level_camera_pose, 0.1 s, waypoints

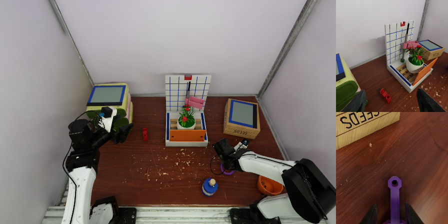R 328 838 380, 43 77 47, 71 3 -70, 37. L -189 577 423, 59 21 78, 80 0 -60, 72. Camera 883, -1 78 63, 100 1 0
R582709345543577547571503430037 L453644356559521578580500440072

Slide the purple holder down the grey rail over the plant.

R583713345544577546572501430036 L453644356559521578580499440072
